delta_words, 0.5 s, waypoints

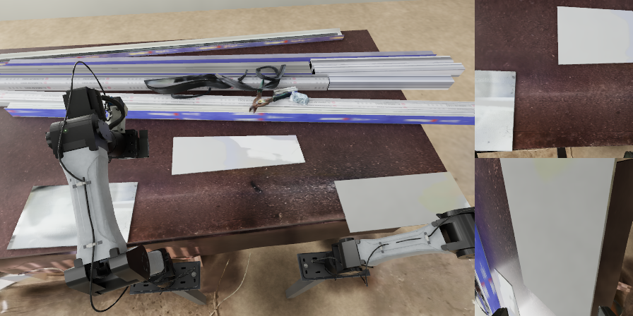R 651 861 282, -19 69 70, 5 71 -70, 59. L -294 576 399, -3 87 49, 100 -1 7, 92. Camera 970, -1 84 53, 100 1 0

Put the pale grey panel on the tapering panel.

R left 9 down 91 away 14 tipaway 23 ccw 1 tipleft 2 close 1 L right 0
